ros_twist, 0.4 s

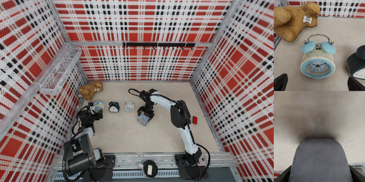R 282 -1 57, -39 25 -89, -52 -86 -2, 81. L 339 381 102, 91 0 -42, 0 -100 0, 91. Camera -123 76 888, 64 -2 -77, -2 -100 2

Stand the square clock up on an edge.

right_twist: {linear: {x: 0.017, y: 0.005, z: 0.000}, angular: {x: 0.04, y: 0.00, z: -0.04}}
right_gripper: {position: 0.045}
left_twist: {linear: {x: 0.000, y: 0.000, z: 0.000}, angular: {x: 0.00, y: 0.00, z: 0.00}}
left_gripper: {position: 0.092}
